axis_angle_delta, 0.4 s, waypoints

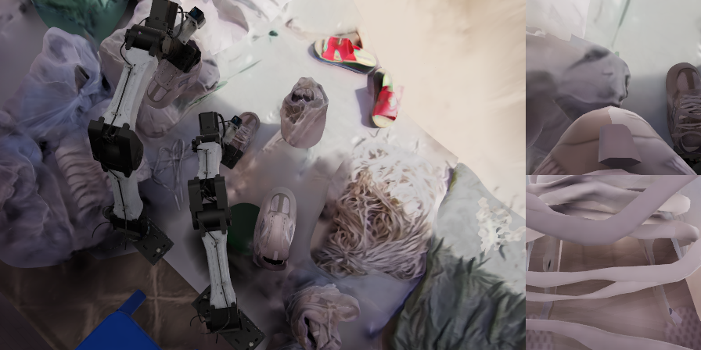R 354 207 77, 23 2 -97, 15 -99 2, 94. L 435 391 420, 38 2 -92, 7 -100 1, 66. Camera 178 -137 1647, 13 12 -98, 70 -72 0

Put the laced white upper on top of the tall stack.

right position: 0.3 0.2 -2.2; rotation: 0.89 0.03 0.45 0.5; gripper: 9.5
left position: 0.0 0.0 0.0; rotation: -0.75 -0.58 -0.33 0.1; gripper: 2.6
